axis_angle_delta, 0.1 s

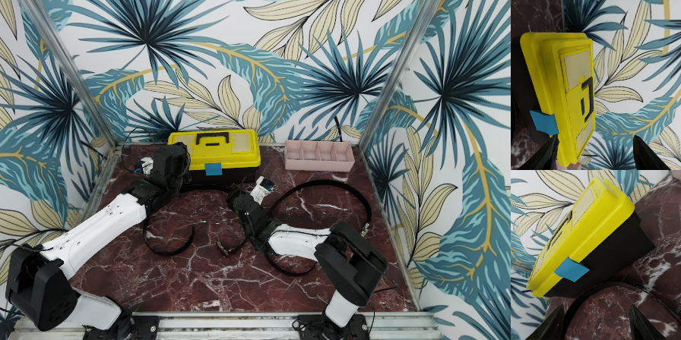R 379 -26 161, 91 24 -33, -7 -69 -72, 59. L 433 155 281, 92 5 -39, 39 1 92, 70. Camera -106 -59 894, 62 -2 -79, -1 -100 2

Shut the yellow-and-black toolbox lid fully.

done
